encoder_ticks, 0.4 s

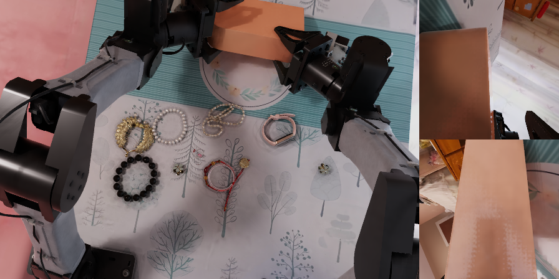R joints 3 116 58 29 -45 93, 476 -74 80, 57 74 -34, -52 1 -85, 46. L joints -9 124 72 22 47 -93, 503 17 84, 48 -81 -34, 53 -5 85, 86. Camera 173 3 751, 14 3 -99, 18 -98 0
2084,3366,2702,2380,1534,3109,46,1945,3456,2865,2297,2578,995,86

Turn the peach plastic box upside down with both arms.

2085,3369,2706,2381,1539,3114,40,1962,3466,2857,2290,2537,984,86
